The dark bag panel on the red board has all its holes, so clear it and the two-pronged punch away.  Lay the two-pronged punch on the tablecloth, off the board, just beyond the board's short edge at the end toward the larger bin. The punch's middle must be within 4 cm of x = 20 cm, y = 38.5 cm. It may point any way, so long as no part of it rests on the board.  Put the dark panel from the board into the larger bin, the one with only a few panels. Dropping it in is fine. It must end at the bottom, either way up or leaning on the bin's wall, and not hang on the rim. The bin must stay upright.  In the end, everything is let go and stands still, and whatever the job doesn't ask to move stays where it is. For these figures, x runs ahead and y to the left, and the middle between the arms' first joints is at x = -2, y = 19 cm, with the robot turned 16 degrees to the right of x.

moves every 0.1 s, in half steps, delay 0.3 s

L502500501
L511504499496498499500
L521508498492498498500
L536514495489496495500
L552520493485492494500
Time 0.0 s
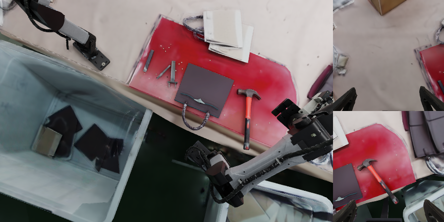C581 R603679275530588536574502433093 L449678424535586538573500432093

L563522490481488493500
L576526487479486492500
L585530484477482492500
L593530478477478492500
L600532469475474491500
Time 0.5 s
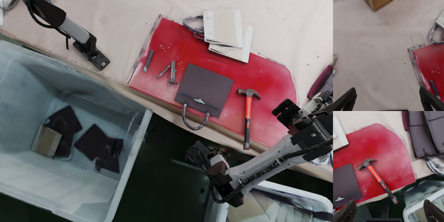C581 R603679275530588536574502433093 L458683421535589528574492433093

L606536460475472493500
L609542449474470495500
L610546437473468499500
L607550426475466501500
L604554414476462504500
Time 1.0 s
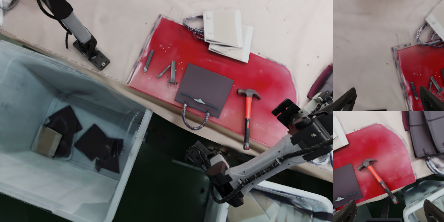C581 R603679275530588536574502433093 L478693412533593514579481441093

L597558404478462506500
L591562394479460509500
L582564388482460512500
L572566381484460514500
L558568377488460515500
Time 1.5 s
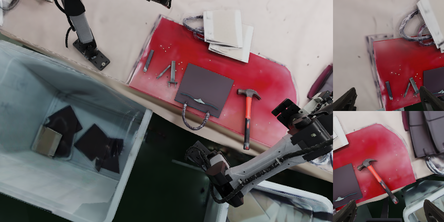C581 R603679275530588536574502433093 L497707391525597503587479456093

L546568376491460516500
L534568376494460515500
L524566380498462516500
L514564386500464515500
L506560394502466515500
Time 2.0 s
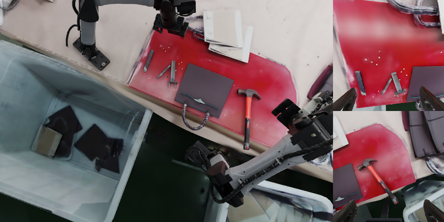C581 R603679275530588536574502433093 L508721364513599498595487471093

L499556404505468514500
L493550417505470512500
L490544431506474510500
L488538445506476510500
L490530462506480508500
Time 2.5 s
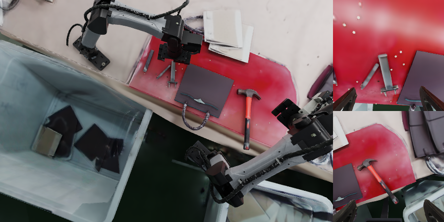C581 R603679275530588536574502433093 L509733340505600499599494485093

L492522477506484508500
L494514492507490506500
L496508499505492504500
L493506502505494504500
L493506502505496505500
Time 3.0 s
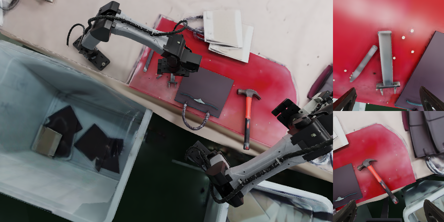C581 R603679275530588536574502433093 L508738332503600500600497493093

L491506502505498505500
L491506502505498505500
L491506504505498505500
L491506502505500505500
L493504502
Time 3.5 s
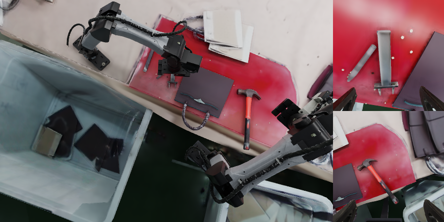C581 R603679275530588536574502433093 L509738332503600501600497495093

L496500501
hold
hold
hold
hold
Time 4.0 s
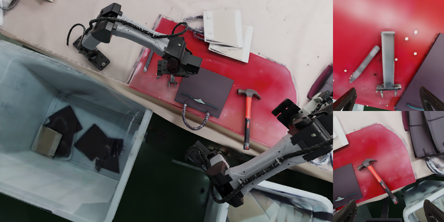C581 R603679275530588536574502433093 L507739332501600503600499495093

L504506507498500499460
L507510512498498499460
L508520515498498499461
L508530510498500499481
L505536512500500500490
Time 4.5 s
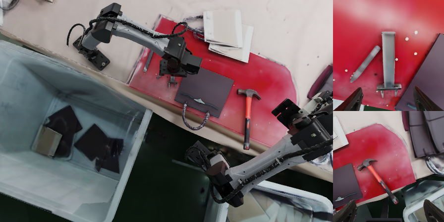C581 R603679275530588536574502433093 L507739332501600503600499495055

L503536511
L506530510
L506526510
L506526510
L504528509
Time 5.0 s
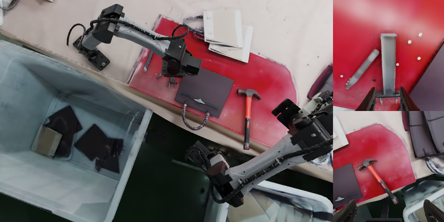C581 R603679275530588536574502433093 L507743332500600503600500495036

L504524509
L504518509
L503512511
L503510511
L501510511
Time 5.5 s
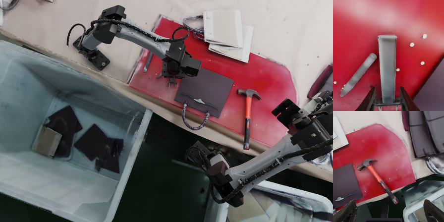C581 R603679275530588536574502433093 L508746332501600503600499495036

L502508509
L502506507
L501502502
hold
hold
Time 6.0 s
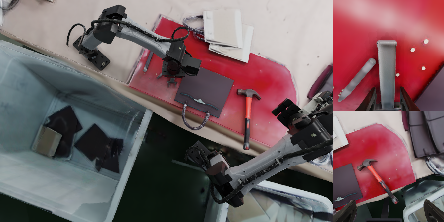C581 R603679275530588536574502433093 L508747333501600503600499496036

L500502500500498500464
L500502500500498500464
L498502501499498502483
L494502500499498504483
L496502501499498504483
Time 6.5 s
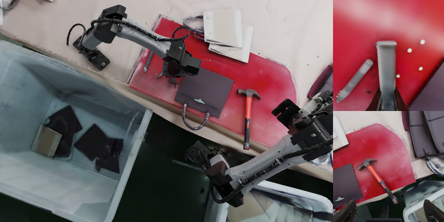C581 R603679275530588536574502433093 L509747333502600503600498495018

R475510499496486499500 L493490502
R451520497490472499500 L493480502
R429530495486460498492 L485466508
R415526493485452496492 L477450515
R410528488485448496491 L467436522
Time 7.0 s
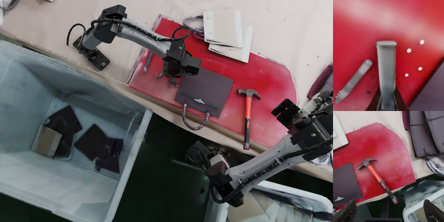C581 R601681275528589535576502436093 L509747334502600503600498495018

R409532486483448495495 L457422528
R411536484482448497493 L447416535498502493490
R413538485480448497495 L444418539496502491490
R415540483480450497493 L441432540498504493490
R415540483480450497495 L441444542498504493490
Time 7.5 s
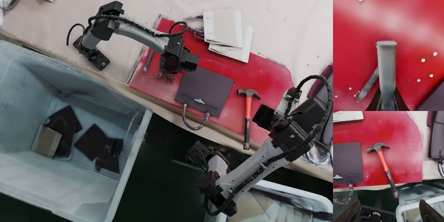C581 R585687275519592535593495463080 L502743339497600504600503497018

R418542482480452497493 L443452542498504493490
R420540480480452497495 L441458542498504493490
R423542479480454497493 L445460541496504491490
R423544479480454497495 L447466542496504491490
R425544478480454497493 L447474542497504489490
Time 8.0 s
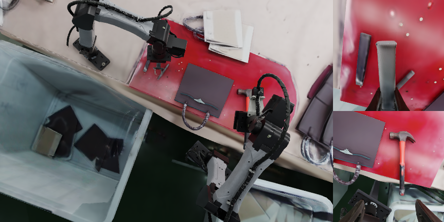C581 R568695274509595530600491498069 L489737349496600504600504498018

R427546478480456497495 L450478540497504489490
R431546479480460497493 L450486538497504489490
R435548480483460495495 L454490539497506487490
R436548483483462495493 L457498538497506487490
R437550487485462496500 L458504538499506487490
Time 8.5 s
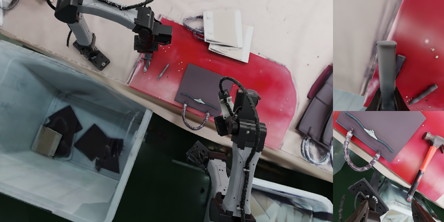C581 R552704272501598520593491535058 L475736359496600503600505498019

R439552490485462496500 L463512536499506487490
R440556492485460496500 L468520533499506487490
R448554492485462496500 L478528527499506487490
R456548494486468498500 L490526520500506485490
R464540494490472499500 L502522515500506485490
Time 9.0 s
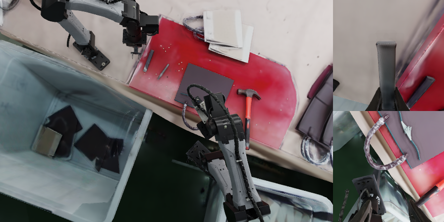C581 R538715270499600509577495563052 L462741367495600502600505499019

R477526494492480500500 L514508510500506484490
R481524493494482500500 L519504507500506484490
R484522491492482500500 L520504503500504484490
R483524487490482499500 L516506502502504486490
R485522488490482499500 L516504502501502488490
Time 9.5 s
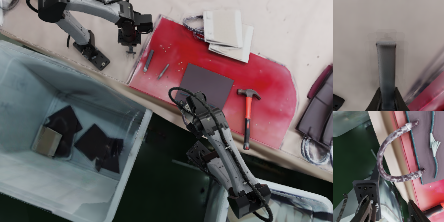C581 R531722271500600505566496575052 L458748371495600502600505497019

R487520486492484500500 L518502503501502488490
R489518487491486502500 L518502503501502490490
R487518486491486502500 L514504502501502490490
R487518486490486499500 L514506502500502492490
R492514485492488500500 L512502501500502492490
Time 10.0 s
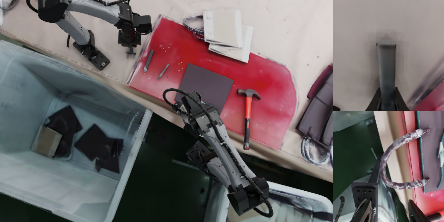C581 R529726271501600503559498580052 L458752371498600502600502497019

R496508484492492500500 L514496502500502492490
R498504485494494500500 L514496502500502492490
R498502483494496500500 L514496502500500494490
R500502484492496500500 L514496502500500494490
R500502484492496500500 L512496501500502494490
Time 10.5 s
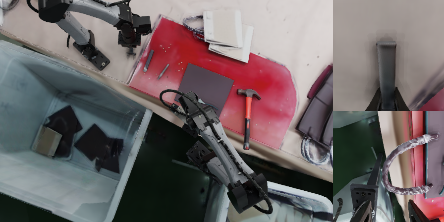C581 R528728271501600502556498583052 L457753371498600502600502496019

R500502484492496500500 L512496501500500494490
R502502486494498500500 L512496501500500494490
R503502488 L512496501500500494490
R502502492 L512496501500500494490
L512496501
L512496501
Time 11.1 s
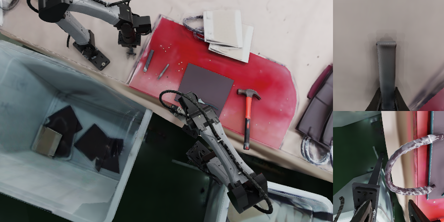C581 R527728270500600499554501584052 L457753371498600502600502496019

L512496501502502494490
L512496501502502494490
L510496501502502494521
L510496501502502494521
L510496501502500494518
hold
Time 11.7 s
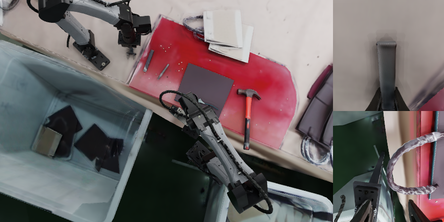C581 R528728269500600498554502584052 L458753371498600502600502496020

L492496498
L492498498
R493512504500500500492 L492478498
R485526508500500500492 L492458500
R485540510 L493430504
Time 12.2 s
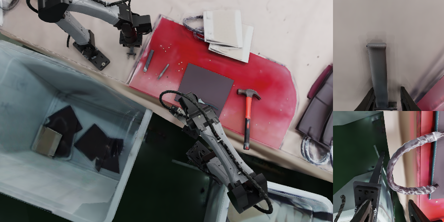C581 R528728269500600498554502584052 L460752372503600502600497496038

R487548511 L494414507
R491538512 L486430506498500508500
R490536514506502502500 L475436510497500512500
R489534516506502502500 L468440510498502514500
R492534514 L474436512497502512500
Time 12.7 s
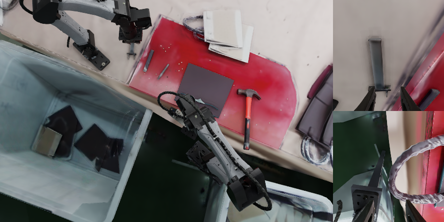C581 R527735268501600496553503585044 L463740373507600503600493496038

R494524515 L479452507498502508500
R494520515 L477462508498502508500
R494518513 L476470506497502510500
R495520509 L483466510498502508500
R495518509 L487468509
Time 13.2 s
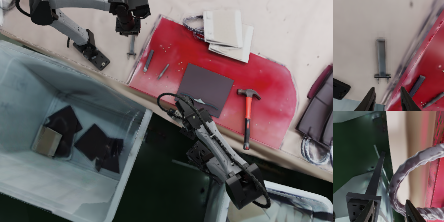C581 R526740269500600497553502585044 L460731375504600503600496497038

R495516509 L488472507
R497514510 L486476505
R498514508 L488476505
R498514508 L490476506
R498512508 L490478506
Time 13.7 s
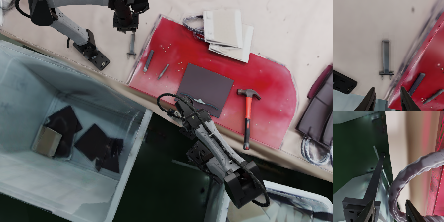C581 R526743269500600498553502585044 L459726377503600502600498496038

R498510508 L493484504
R498506508 L493488502
R498506506 L494492500
R498504506 L496492499
R498504506 L496492499
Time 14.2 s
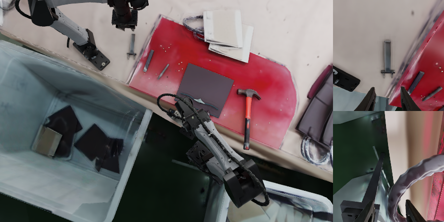C581 R526744269500600498553502585044 L458724378502600502600498496038

R501504504 L496492499
R501502504 L498494499
L498496499
hold
hold
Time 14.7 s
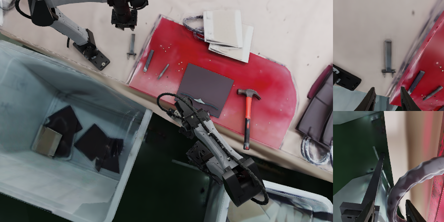C581 R525745270500600498553502585044 L458723378502600502600499496038

hold
hold
hold
R500500500500500500460
R500500500500500500460
R500500500500500500477
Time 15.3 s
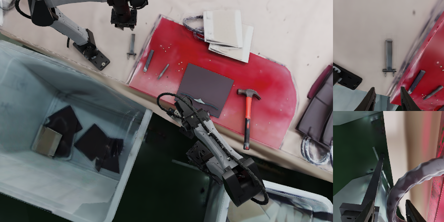C581 R525745270500600498554501584044 L457722378501600502600499496038

R501500498500500500486
R501500498500500500486
R501500498500500500486
R499474498
R497450497
R473412493501484502490
R451382491505472505490
R428394491506466508490
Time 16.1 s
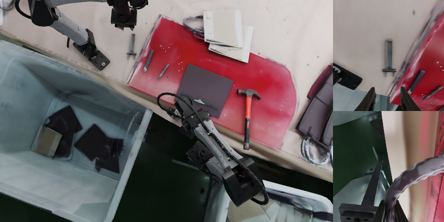C581 R526744270501600498554501584014 L457722378501600502600499496038

R423422485504468507490
R425450478501470502490
R448470484500482500490
R440476492503482503490
R429480493507482506490
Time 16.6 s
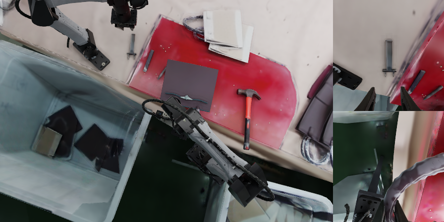C581 R513728267498600500534501594014 L457722378501600502600499496038

R411480492508476508490
R427480501508482508490
R422482504509484511490
R415486502509482513490
R400488496511474513490
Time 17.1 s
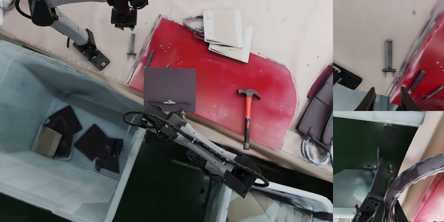C581 R501727263499600498517502598014 L457722378501600502600499496038

R418488503509482513490
R417488502511480513490
R411488501511478513490
R396492493511472513490
R416492498509476513490
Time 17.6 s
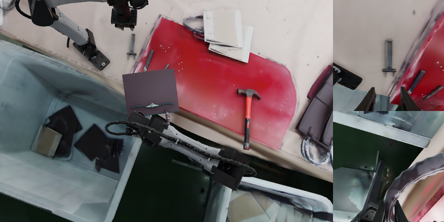C581 R488728260498600499504501600014 L458722378501600502600499496038

R415492500511476513490
R412492497510474515490
R397494491510468515490
R415494493509474513490
R415494493509476513490
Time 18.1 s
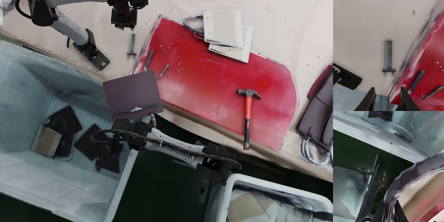C581 R475730257496600499489500599014 L458722378501600502600499496038

R409494490508474515490
R396496486508468515490
R415494491509474513490
R416496490508474515490
R413496485508472515490
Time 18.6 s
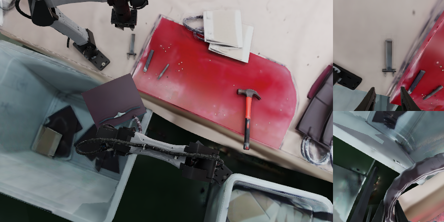C581 R460733253494600500472498596014 L458722378501600502600499496038

R398498480508468515490
R413496485508474515490
R415498483508472515490
R414498481509472513490
R402500478508468515490
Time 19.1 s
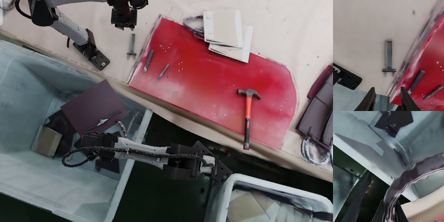C581 R447737248491600500456496590014 L458722378501600502600499496038

R420500480507474512490
R437500481506476510490
R442494486506480510490
R440490486505480512490
R446492485506482510490
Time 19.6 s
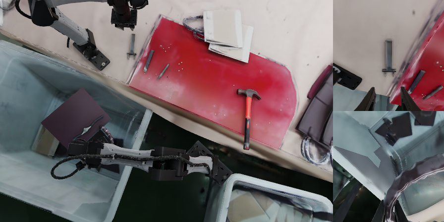C581 R435740244488599500443493582014 L458722378501600502600499496038

R456494486504484507490
R461492490504488507490
R465492492504490507490
R467490493504490509490
R465490492504490509490
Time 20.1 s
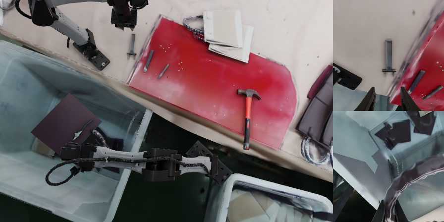C581 R428742241486599500436491576014 L458722378501600502600499496038

R465490492504490509490
R467488493504492509490
R472488495502494509490
R478486498502496507490
R478486498502496507490
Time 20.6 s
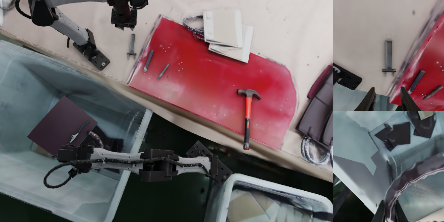C581 R425743240486599500433490573014 L458722378501600502600499496038

R477486500502496509490
R480486499502496509490
R484488500502498507490
R484490500502498507490
R488494499
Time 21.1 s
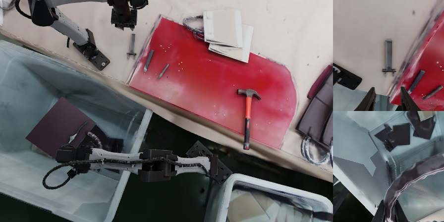C581 R424742240486599500432490572014 L458722378501600502600499496038

R494500500
hold
hold
hold
hold
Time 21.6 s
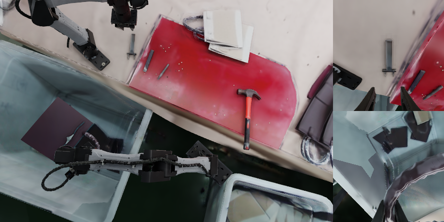C581 R422741239483598500431488571014 L458722378501600502600499496038

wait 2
R502502501500500500534
R502502501500500500534
R504502499499500498525
R509504498
R511504497
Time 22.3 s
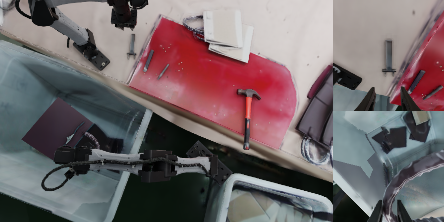C581 R421740240481598502432485571047 L458722378501600502600499496038

R511504499
R521470498
R534434497
R549404495
R557374495
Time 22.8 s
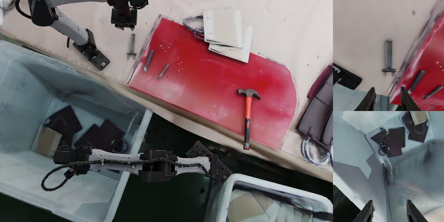C581 R421741240482598502431486571047 L458722378501600502600499496038

R543384495499500510500
R530418496500500508500
R519464497
R515492498
R513496497
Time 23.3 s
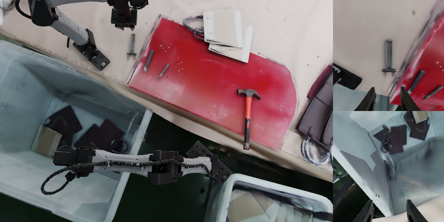C581 R428725240480598502432485571047 L458722378501600502600499496038

R511494499
R507492498
R502488499
R501488498
R501488498
